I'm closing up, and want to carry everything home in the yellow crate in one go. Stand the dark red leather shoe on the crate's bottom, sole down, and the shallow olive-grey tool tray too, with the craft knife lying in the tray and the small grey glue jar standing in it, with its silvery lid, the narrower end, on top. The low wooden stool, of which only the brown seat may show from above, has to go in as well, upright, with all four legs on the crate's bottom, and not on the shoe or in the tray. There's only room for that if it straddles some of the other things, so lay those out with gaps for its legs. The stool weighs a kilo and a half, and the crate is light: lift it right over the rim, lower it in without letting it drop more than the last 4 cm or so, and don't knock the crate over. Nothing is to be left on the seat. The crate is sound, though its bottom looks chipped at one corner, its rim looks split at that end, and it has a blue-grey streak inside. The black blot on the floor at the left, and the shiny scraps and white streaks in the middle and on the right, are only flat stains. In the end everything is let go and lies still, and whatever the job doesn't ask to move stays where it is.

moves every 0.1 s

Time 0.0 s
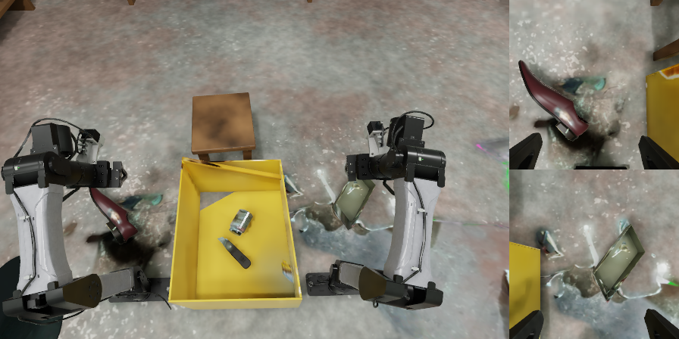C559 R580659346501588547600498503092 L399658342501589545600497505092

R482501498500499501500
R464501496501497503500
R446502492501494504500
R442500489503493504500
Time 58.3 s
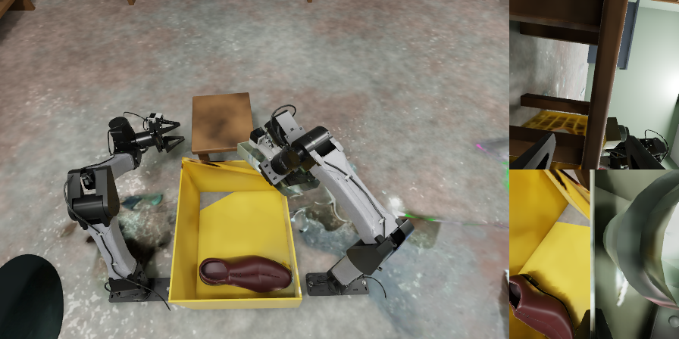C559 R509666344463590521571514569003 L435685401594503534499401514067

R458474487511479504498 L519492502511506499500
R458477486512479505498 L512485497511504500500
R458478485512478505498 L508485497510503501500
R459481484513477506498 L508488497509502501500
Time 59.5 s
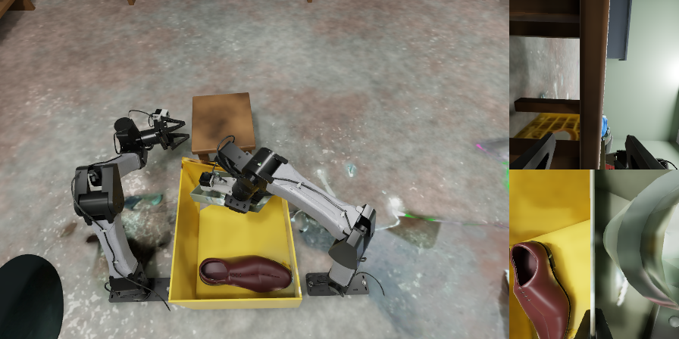C559 R485680326463593499522509597003 L439682401596500529499400504067

R491473506509497510498
R492474505508498510498
R493474505508498509498
R494475504507498509498
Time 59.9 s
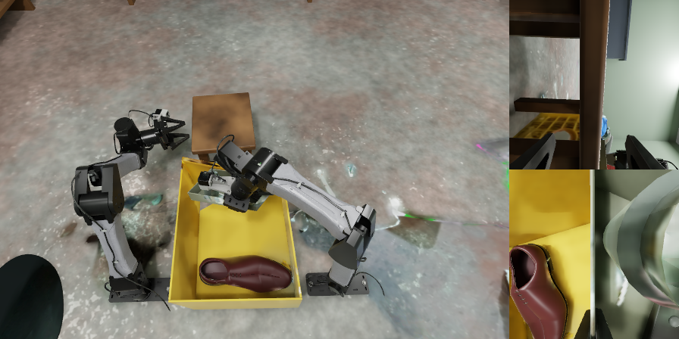C559 R484679327461592501521508597003 L439682401596500529499400504067

R496476503506499508498
R497478502505500507498
R498483501504500505498
R498491501502500502498
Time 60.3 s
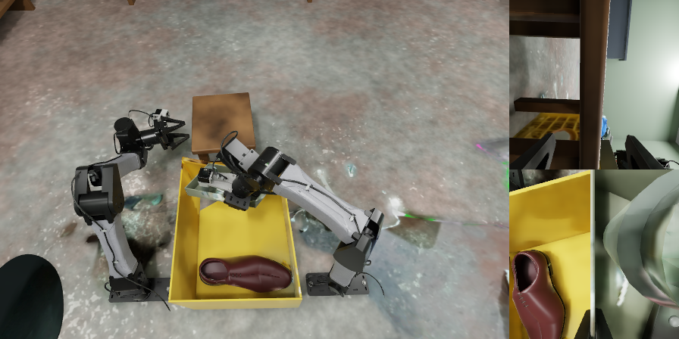C559 R483673327455589505519504598003 L439682401596500529499400504067

hold
R499504501
R500507501
R500507501
R500507501
R500507501
R500507501
R500507501
R500506501
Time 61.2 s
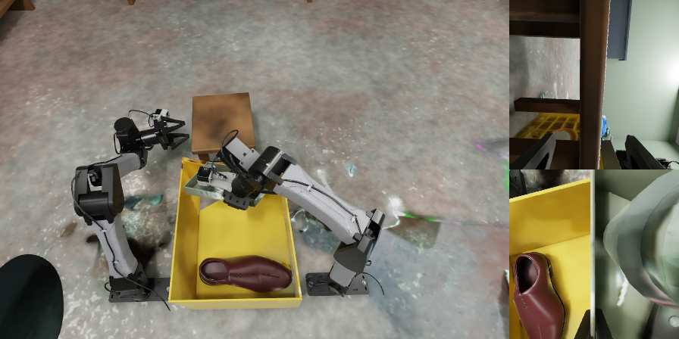C559 R483672327454589506519504598003 L439682401596500529499400504067

R501505501
R501503501
R502501500
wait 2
R497511499501498502498 L510501504
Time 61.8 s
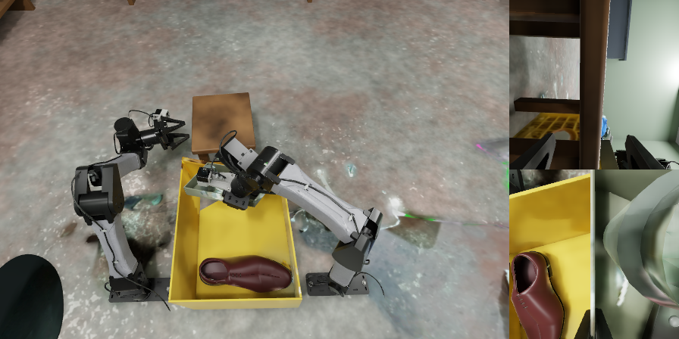C559 R483673328455589505519504598003 L440682401596500529499400504067

R492522499502495504498 L520502509499498500500
R492534497502493504498 L529502512
R493533494502492505498 L532501515
R493526493503492508498 L529500517502497500500
